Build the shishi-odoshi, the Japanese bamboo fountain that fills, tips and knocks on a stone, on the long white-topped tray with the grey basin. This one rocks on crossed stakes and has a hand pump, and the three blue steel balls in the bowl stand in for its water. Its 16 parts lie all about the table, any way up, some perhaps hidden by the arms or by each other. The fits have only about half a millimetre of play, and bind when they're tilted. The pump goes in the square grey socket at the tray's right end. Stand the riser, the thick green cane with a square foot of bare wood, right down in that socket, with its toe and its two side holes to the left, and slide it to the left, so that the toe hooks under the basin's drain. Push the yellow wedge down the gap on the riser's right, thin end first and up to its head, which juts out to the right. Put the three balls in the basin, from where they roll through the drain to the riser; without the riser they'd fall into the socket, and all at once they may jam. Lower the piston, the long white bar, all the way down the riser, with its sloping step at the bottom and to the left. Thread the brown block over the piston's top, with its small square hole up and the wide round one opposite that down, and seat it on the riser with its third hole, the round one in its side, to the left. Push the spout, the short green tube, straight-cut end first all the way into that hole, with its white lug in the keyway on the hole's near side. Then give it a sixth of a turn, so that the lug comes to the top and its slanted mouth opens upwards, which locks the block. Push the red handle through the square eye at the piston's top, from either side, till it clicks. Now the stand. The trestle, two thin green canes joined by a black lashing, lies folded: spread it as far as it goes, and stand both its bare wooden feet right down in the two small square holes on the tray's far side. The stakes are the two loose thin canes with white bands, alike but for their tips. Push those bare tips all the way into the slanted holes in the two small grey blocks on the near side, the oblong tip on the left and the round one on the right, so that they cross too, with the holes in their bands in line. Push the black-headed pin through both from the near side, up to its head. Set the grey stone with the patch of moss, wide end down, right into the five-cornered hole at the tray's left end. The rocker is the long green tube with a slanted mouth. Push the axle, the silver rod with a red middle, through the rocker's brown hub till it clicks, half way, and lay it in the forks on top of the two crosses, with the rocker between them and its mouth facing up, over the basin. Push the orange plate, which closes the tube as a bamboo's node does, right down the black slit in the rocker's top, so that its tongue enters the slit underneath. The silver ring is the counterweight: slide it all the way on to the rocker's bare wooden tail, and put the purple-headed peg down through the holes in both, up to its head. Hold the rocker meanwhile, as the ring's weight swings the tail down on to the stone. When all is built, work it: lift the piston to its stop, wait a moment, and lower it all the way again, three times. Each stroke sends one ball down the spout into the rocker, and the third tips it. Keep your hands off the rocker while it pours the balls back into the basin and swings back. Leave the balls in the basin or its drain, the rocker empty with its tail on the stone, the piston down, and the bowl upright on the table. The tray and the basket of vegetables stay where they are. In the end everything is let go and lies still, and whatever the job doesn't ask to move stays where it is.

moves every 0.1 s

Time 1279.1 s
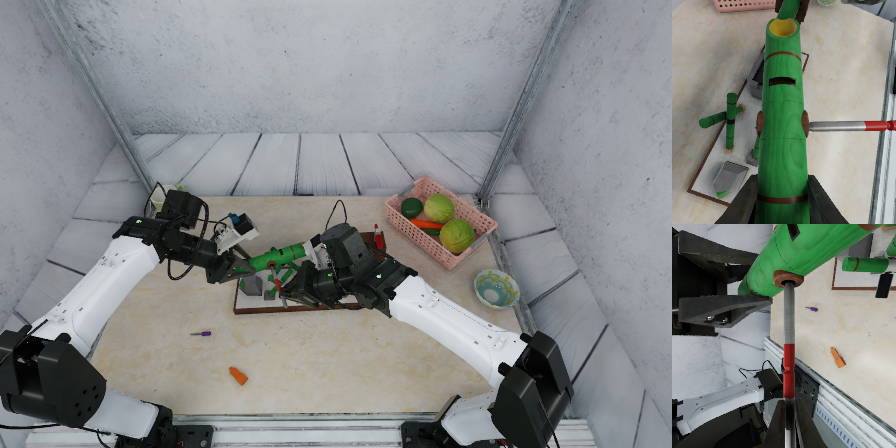C550 R471660335414549511550586507007 L454664358568571515537484409034

R500500503
R500500504
R500500504
R500500504
R500500503
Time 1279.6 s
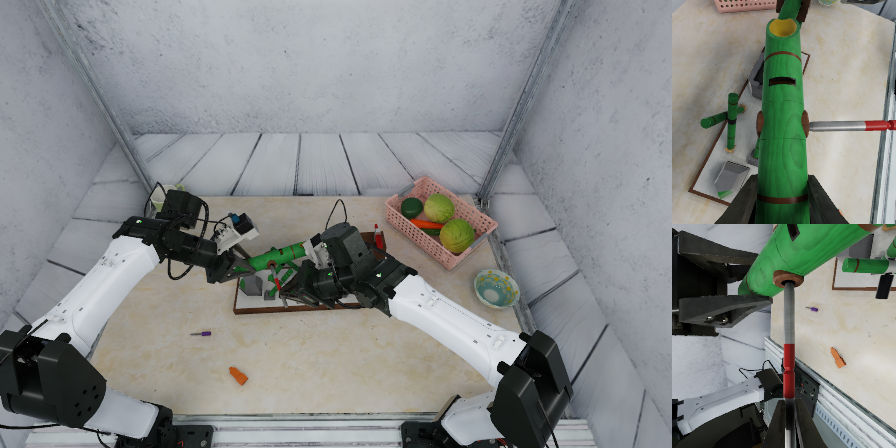C550 R471660336414549511550586507007 L454664358568571516537485409034

R500500503
R500500503
R500500502
R500500502
R500500502
R500500502
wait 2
R502499495
R504498489
R504498489
R505498487
R506499485
R506500486 L498502501
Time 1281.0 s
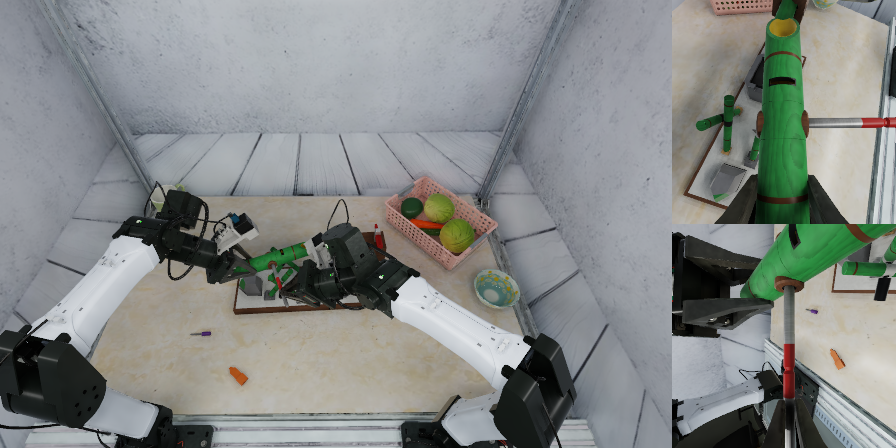C550 R472659335414549513550586508007 L454664357570570514536483408034

R505499487 L498502502
R504500490 L498502503
R503501491 L498502503
R502501494 L497502503
R501501496 L498502502
R500502498 L498502502
R498502500 L498502502
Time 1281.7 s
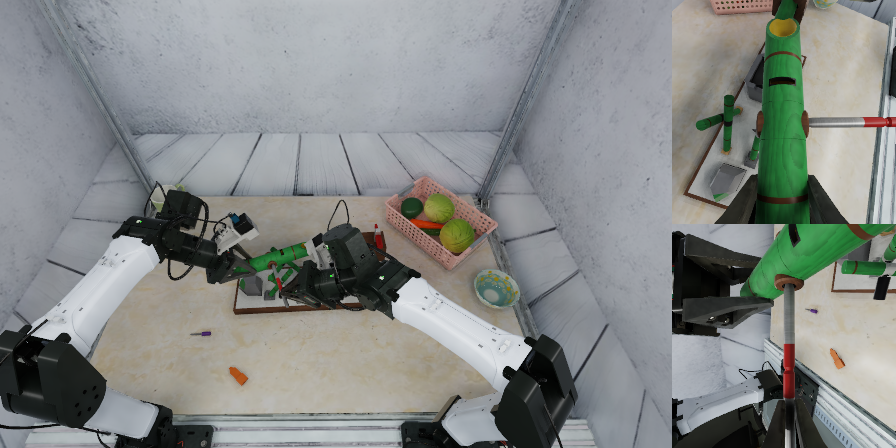C550 R472659335414549513550586508007 L454664357569571515537483408034

R498502501 L498501502
R498500502
hold
hold
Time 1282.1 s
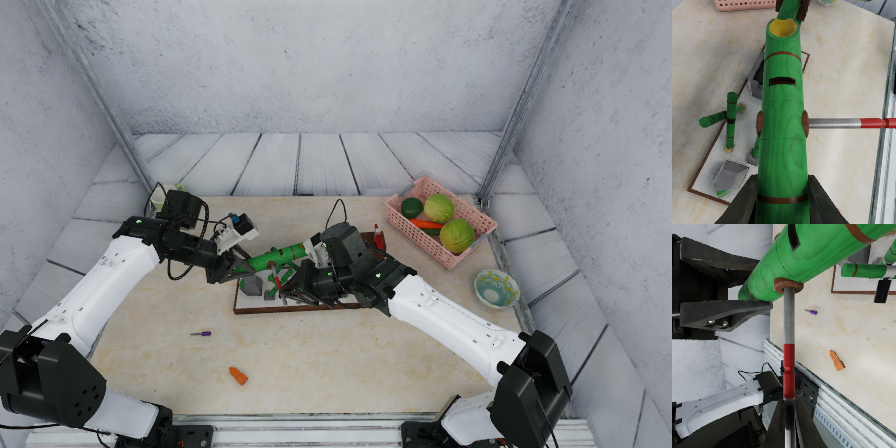C550 R471660336414549512551586508007 L454664358568572515537484409034

R501499499 L501499500
R501499499 L502499499
L501499499
R501499500 L501500500
